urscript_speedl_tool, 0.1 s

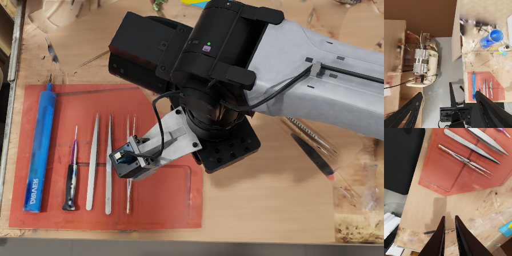R -22 627 179, -9 100 -3, -44 -1 90, 20. L -429 395 281, 1 88 48, 100 0 -3, 95. Camera 702, -6 95 30, 100 7 0

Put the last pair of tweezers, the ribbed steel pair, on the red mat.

speedl(in_tool([-0.166, 0.049, 0.048, 0.01, -0.19, 1.72]), a=5) # right
rq_move(199) # right
speedl(in_tool([0.000, 0.000, 0.000, 0.00, 0.00, 0.00]), a=5) # left
rq_move(0) # left
